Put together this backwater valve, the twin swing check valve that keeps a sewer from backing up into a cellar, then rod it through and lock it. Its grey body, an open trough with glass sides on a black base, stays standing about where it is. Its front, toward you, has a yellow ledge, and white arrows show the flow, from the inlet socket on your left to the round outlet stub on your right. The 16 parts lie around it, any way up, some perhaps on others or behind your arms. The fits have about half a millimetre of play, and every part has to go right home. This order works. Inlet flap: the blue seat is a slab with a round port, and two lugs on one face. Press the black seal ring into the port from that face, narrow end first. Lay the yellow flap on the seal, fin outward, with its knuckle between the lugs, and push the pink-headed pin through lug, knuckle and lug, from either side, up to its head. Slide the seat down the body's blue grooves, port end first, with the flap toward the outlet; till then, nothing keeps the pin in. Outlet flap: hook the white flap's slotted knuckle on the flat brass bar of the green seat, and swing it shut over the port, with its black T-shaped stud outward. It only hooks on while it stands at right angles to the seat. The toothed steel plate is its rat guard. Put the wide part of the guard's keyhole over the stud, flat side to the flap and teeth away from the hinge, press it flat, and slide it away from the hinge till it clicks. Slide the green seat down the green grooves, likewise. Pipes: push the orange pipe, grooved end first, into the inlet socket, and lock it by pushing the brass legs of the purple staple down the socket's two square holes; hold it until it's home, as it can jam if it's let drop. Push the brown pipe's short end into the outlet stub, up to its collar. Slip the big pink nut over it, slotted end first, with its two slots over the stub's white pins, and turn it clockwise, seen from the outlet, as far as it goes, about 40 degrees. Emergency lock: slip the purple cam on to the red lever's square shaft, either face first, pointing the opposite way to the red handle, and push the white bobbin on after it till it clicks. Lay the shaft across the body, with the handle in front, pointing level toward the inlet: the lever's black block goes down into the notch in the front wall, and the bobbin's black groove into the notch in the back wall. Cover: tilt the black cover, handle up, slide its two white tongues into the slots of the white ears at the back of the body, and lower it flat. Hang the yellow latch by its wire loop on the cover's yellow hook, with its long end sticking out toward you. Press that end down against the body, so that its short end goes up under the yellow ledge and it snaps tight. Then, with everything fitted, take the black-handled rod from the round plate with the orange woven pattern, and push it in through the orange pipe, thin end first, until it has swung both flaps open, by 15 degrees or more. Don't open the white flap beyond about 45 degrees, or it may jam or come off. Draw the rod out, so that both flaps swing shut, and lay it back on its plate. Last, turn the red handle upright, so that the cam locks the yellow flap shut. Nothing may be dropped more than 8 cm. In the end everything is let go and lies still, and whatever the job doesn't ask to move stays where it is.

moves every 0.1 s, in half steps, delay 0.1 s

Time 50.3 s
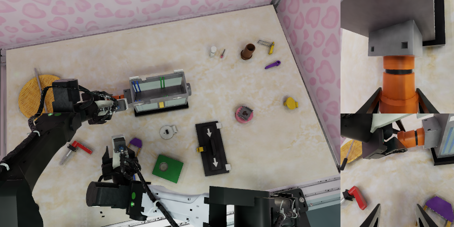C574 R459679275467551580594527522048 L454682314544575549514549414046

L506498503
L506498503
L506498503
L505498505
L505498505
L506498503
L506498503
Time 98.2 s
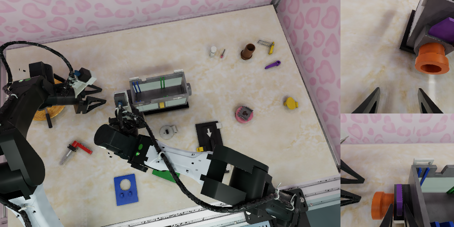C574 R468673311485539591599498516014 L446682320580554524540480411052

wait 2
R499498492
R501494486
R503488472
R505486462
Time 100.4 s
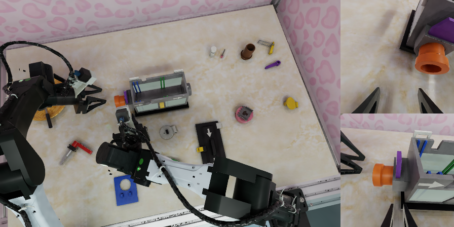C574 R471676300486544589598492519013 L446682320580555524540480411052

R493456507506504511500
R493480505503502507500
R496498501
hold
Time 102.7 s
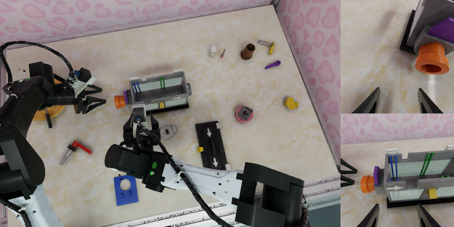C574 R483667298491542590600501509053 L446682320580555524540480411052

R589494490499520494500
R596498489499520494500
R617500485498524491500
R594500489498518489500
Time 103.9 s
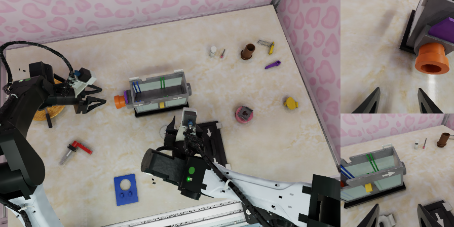C574 R516662293510546588599505486053 L446682320580555524540480411052

R590508517498518487500
R592514529499516486500
R604520542497520485500
R576514530496512487500
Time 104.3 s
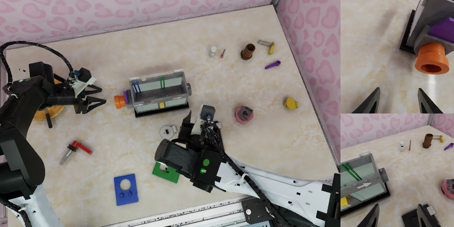C574 R528662297520546586597504476053 L446682320580555524540480411052

R559516535496508489500
R553524544494506491500
R562530558492508490500
R549526544492506490500
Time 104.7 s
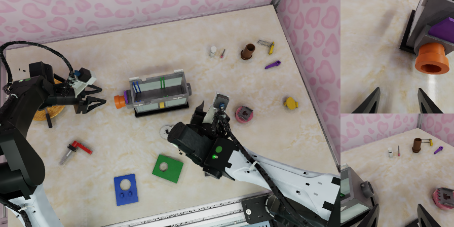C574 R538663305527546585595504468053 L446682320580555524540480411052

R541530544491502492500
R540536548490502490500
R552544561490506490500
R541544542488504490500
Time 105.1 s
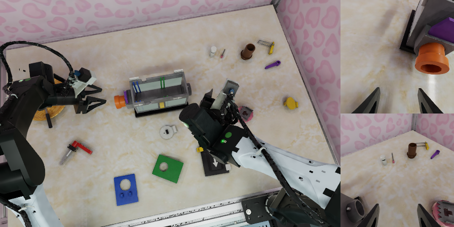C574 R545663314532546583592505462053 L446682320580555524540480411052

R535540543489502492500
R535536551489502494500
R544536567491506494500
R535528553491504494500
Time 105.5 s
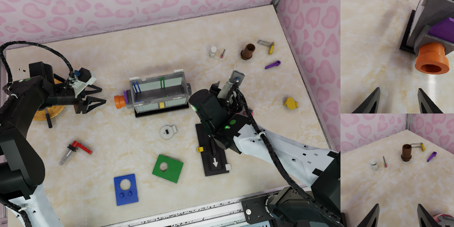C574 R552667322537547580590502457053 L446682320580555524540480411052

R529526552493502497500
R530526556493502497500
R538532570493504497500
R535530551493504497500
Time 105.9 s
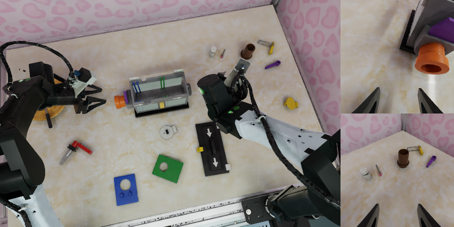C574 R556669330541548578588501453053 L446682320580555524540480411052

R533530551492504499500
R534528555492504499500
R540530569492506499500
R538530550491504496500
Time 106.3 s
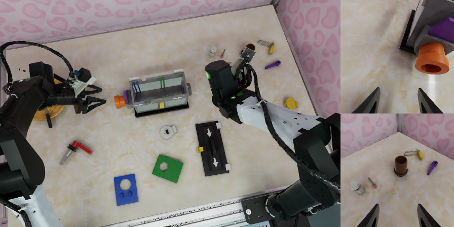C574 R563671341545549575585501447053 L446682320580555524540480411052

R531532540491502496500
R524530535490500498500
R523530539490502498500
R526530535490502498500
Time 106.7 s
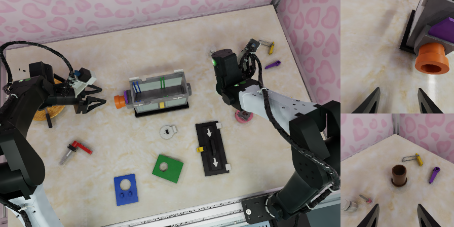C574 R568673349548549573583501444053 L446682320580555524540480411052

R522530522491502496500
R518532513489500496500
R517532509489498496500
R516530511489500496500
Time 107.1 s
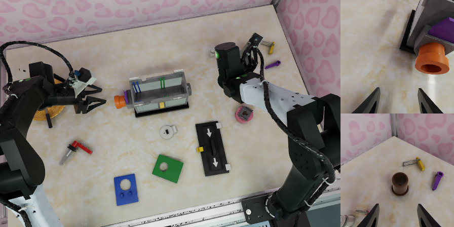C574 R571673353550549572581502442053 L446682320580555524540480411052

R518530512489500496500
R518530513488500498500
R519532510488500498500
R517532505487500495500
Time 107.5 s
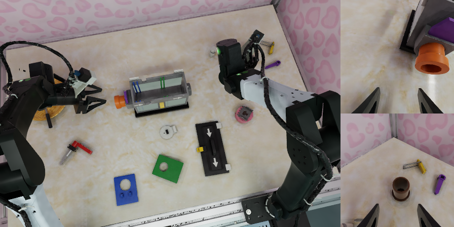C574 R572673356551549571581502441053 L446682320580555524540480411052

R512534500487498495500
R509532496487498495500
R507530493489498496500
R507530493489498496500
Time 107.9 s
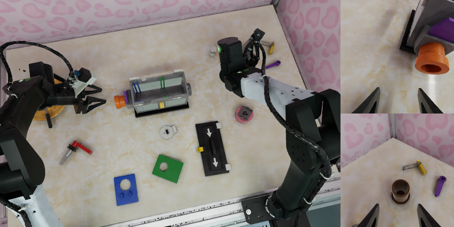C574 R573674357551549571580502440053 L446682320580555524540480411052

R507530495489498496500
R507528495489498496500
R507518495492498499500
R504508499
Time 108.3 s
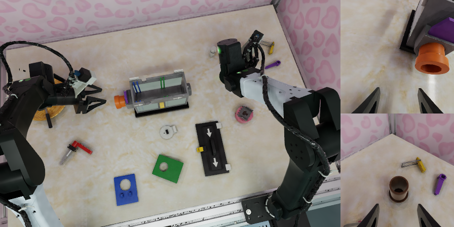C574 R574677356552551569581498441053 L446682320580555524540480411052

R500500500
hold
hold
hold
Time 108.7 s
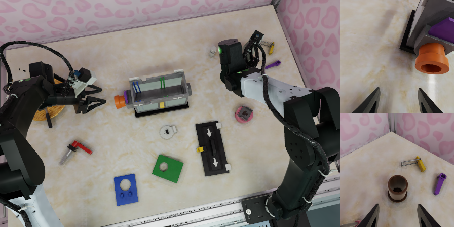C574 R574678356551552568581498441053 L446682320580555524540480411052

R505508507
R511516516
R518524526
R518526532
R511514528506502501500
R505504527508500501500
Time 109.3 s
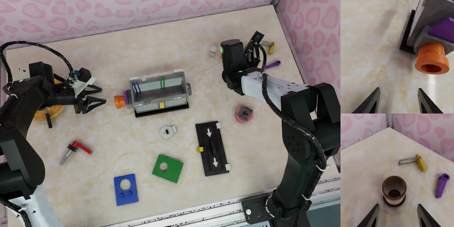C574 R577683358552554567581495441053 L446682320580555524540480411052

R503500527510500502500
R505502527508500501500
R507504526508502501500
R508506524506500501500
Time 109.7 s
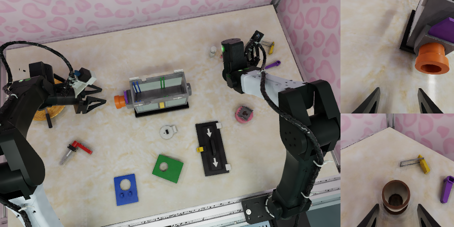C574 R578685361552553567581496441053 L446682320580555524540480411052

R505500519506500501500
R505500519506500501500
R504500521507500503500
R503500519507500503500
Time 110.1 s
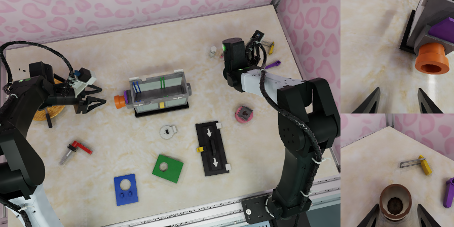C574 R579686362552553567580495441053 L446682320580555524540480411052

R501498514506500503500
R500496512506500501500
R498494512506500501500
R498494510506500501500
R498494510506500501500
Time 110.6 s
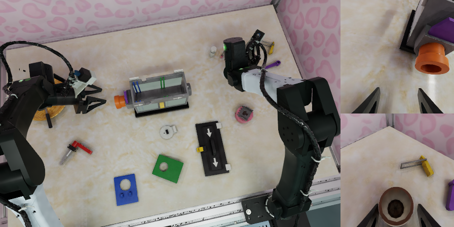C574 R580687363552553567581496441053 L446682320580555524540480411052

R499494508
R499496506
R501498504
hold
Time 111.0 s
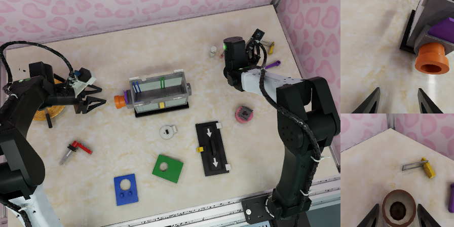C574 R579686364552552568581498441053 L446682320580555524540480411052

hold
hold
hold
R500500500500500500471
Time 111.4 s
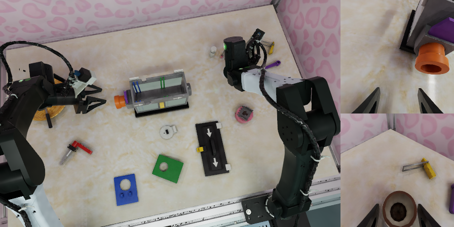C574 R580686364552551569581498441053 L446682320580555524540480411052

R500500500500500500471
R500500500500500500485
R500500500500500500490
R500500500500500500490
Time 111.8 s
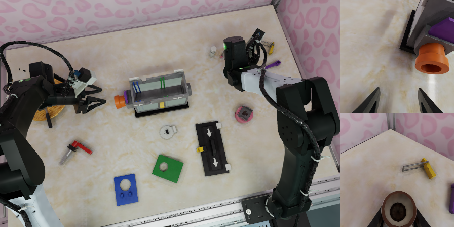C574 R580686364552551569581498441035 L446682320580555524540480411052

R500500500500500500490
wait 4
R500482500 L492468486501498506500
R500464498 L485436473502496513500
R491454492499500508490 L511420465503496519500
R484448487497500514490 L534414470504496523500
R477440481498500520490 L551428475503496525500
R468444478501500529490 L567450478502496525500
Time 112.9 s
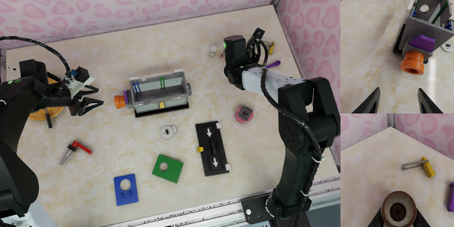C574 R579685363550555567581497441035 L448671315576560526543484411052

R462454473500500535490 L569464480499494526500
R459466468499500536490 L557466486501492527500
R454476463497500540490 L554462492503490527500
R450482460497500540490 L555460490505488527500
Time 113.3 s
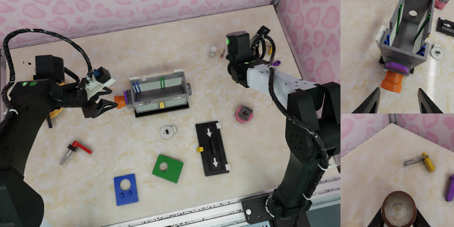C574 R576681361543562566580508441035 L461664310569569524543489410052

R451486458495500540490 L553462489505488527500
R452490454495500540490 L557468486505488527500
R450494450492500541490 L559474487507488530500
R452492450493500539490 L557480486507486528500
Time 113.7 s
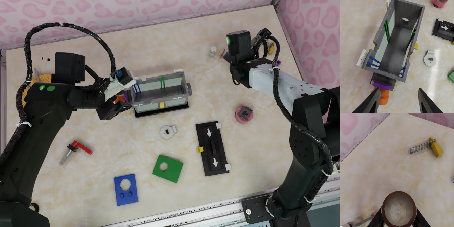C574 R570681358531569565577521440035 L473658307559576525544495410052

R450490450492500541490 L559488487508486532500
R450490450492500541490 L557494486508484534500
R452490452493498539490 L553496489510484534500
R450490452493498539490 L553498489512484535500
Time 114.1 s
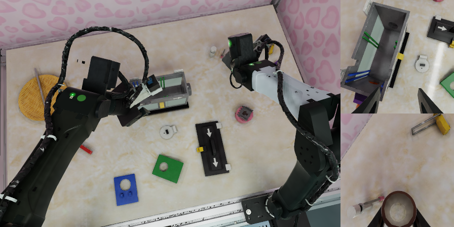C574 R565681354520575563573532439035 L485657302549583525544501410052

R448490452492498541490 L552496493514482535500
R450488452493498539490 L551494497514482533500
R444488449492498545490 L555498498515482531500
R439488444493498550490 L553512498512482533500
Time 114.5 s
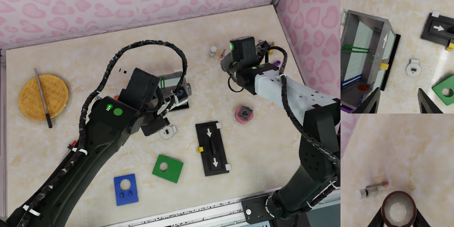C574 R559682349504580560565543438035 L499657295533590529544512411052

R434488441492498553490 L545524498508482532500
R429486444493500558490 L536524501507484530500
R426480450495498560490 L513514508508484522500
R424478451495498560490 L497504516508486514500
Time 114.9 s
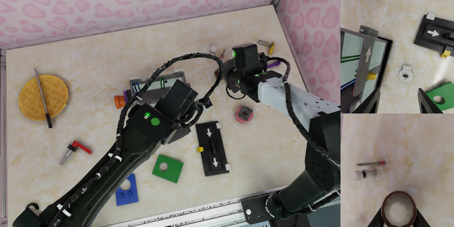C574 R552684341486582555553553434035 L509660291521593531543519412052

R424476451495498562490 L488500518506488509500
R424476451497498560490 L490498522507490505500
R440474464499498547490 L494500523507492503500
R443470467500496543490 L494502521507492503500
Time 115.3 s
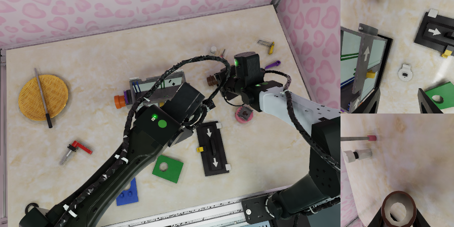C574 R545685334467579552538561431035 L509660291516593532545522413052

R446466474501496541490 L496502520506494503500
R449470468501496541490 L499500516506496501500
R456472474500496533490 L500498512
R460470474501496529490 L501498508
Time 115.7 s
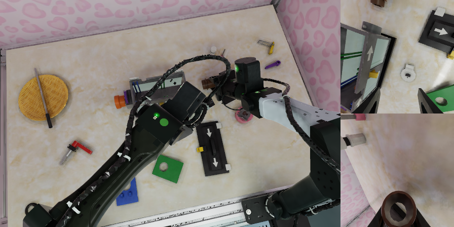C574 R540685331455573550527565429035 L508661293514593534546524415052

R461468479503496525490 L501498504
R464472475503496525490
R464474475502496525490
R466472475502496525490
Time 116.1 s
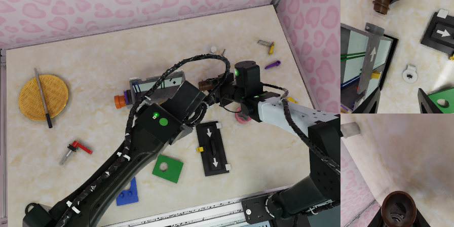C574 R537685329448569550520567428035 L509661294514593535547525415052

R466472477502494523490
R471474480503494519490
R475474483504494513490
R481476484504494511490
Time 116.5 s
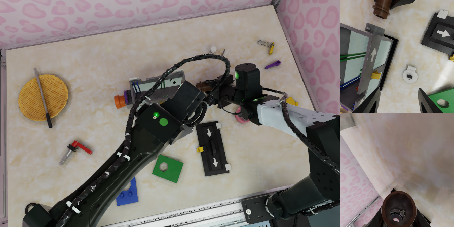C574 R534684328443566550515568428035 L509661294514593535547525415052

R483480483502496509490
R483480483503496507490
R485480483501496506490
R486480487503496505490
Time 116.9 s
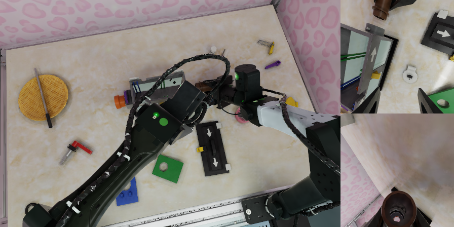C574 R534684328442565550514568428035 L509661294514593535547525415052

R491486494
R497496495
hold
hold
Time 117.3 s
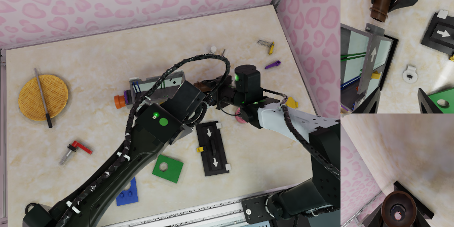C574 R532681326440562550514570429035 L509661294514593535547525415052

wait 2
R496500499
R492500499
R488498498500500502490
R490498500
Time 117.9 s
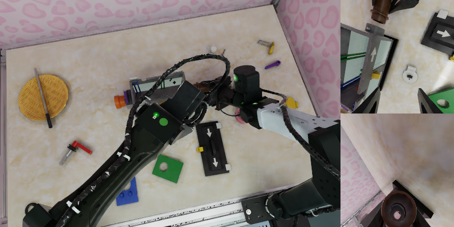C574 R531681326440563549514569429035 L509661294514593535547525415052

R492498501
R490498500
R494500501
R499500504
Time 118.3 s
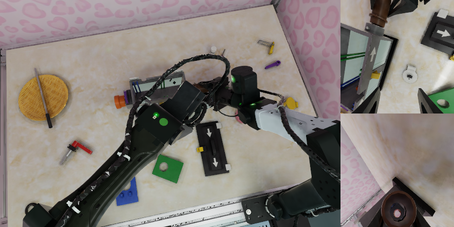C574 R529681325438562549514569429035 L509661294514593535547525415052

R505500507
R505500507
R505500507
R505500507
R505500507
R503500507
R503500505
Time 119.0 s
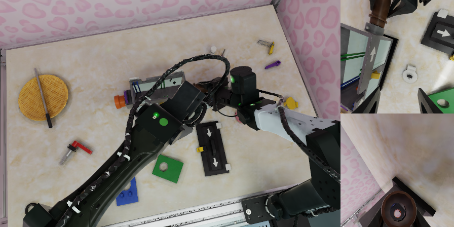C574 R529681325439562549513569429035 L508661294514593535547525415052

hold
hold
hold
hold
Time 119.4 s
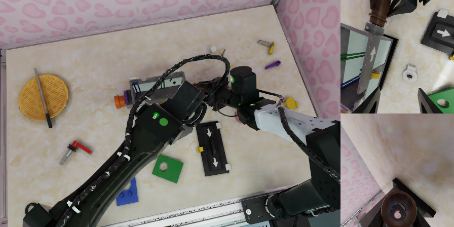C574 R529681325440562550513569429035 L508661294514593535547525415052

R498500502
R496498501
R496498501
R494498499
R492496501
R491494502
R494496501
R494496501
R494498499
R494500497
R494498499500498500490
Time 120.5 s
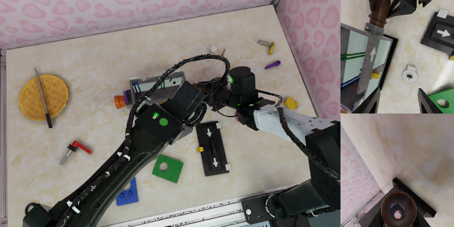C574 R528681325440562550513569429035 L508661294514593535547525415052

R494498501
R494496501
R493496503
R494496501
R494500499
R493502497
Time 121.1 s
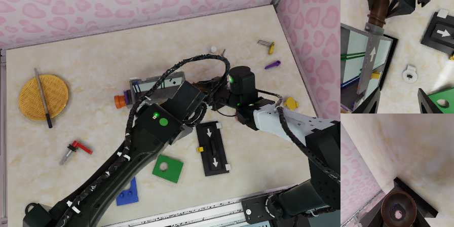C574 R528680325440562550513570430035 L508661294514593535547525415052

R493504495
R493504497
R492502499498496500490
R492502499
R490502500
R488502500
R484502499500494502490
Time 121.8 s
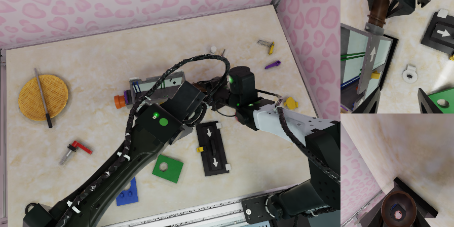C574 R528680326440562550513570430035 L508661294514593535547525415052

R484502499500494502490
R486502499500494502490
R486502499
R484502499500494502490
R484502499500494502490
R486502499
R492500501
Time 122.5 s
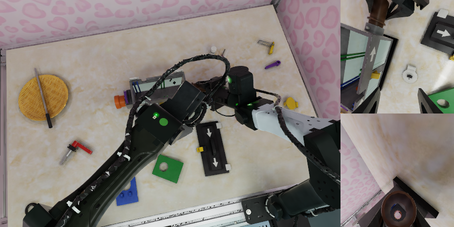C574 R527681325439562549514570430035 L508661294514593535547525415052

R500500500
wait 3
R496500499500500502490
R491498496499500504490
R491498496
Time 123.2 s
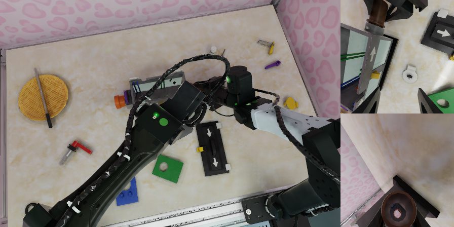C574 R526681325438562548514569430035 L508661294514593535547525415052

R489498496
R487496494500502500490
R489496496
R492496499
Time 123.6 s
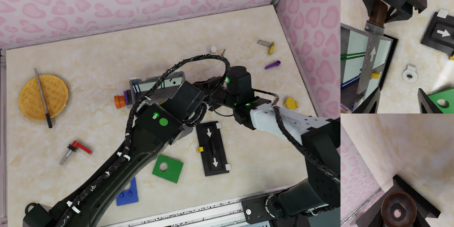C574 R525681325438562548514570430035 L508661294514593535547525415052

R494496499
R494496499
R494496499
R494496497
R494496497
R494496499
R494496499
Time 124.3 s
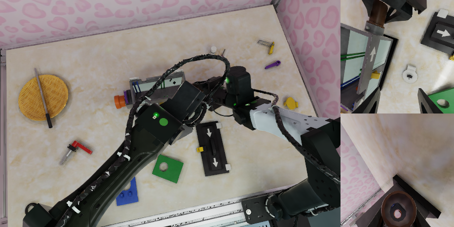C574 R525681325438562549514570430035 L508661294514593535547525415052

R494496499
R494496499
R494496499
R494496499
R494496499
R494496499
R496498499500500500515
R500500500500500500515
R500500500500500500510
R510504502
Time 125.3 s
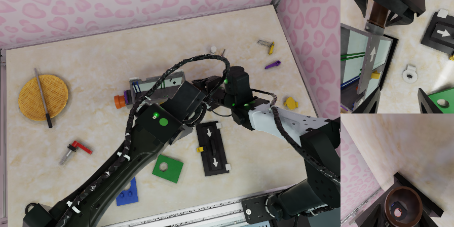C574 R523680325437561548514570430048 L508661294514593535547525415052

R514506501
R514508501
R517504497
R521498494498504500500
R532488483
R542476473
R551470465
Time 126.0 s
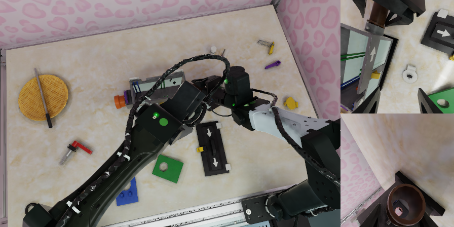C574 R523678324437560549514571431048 L508661294514593535547525415052

R556472460494502497500
R545492466493500495500
R532514469489498492500
R523528474489498492500
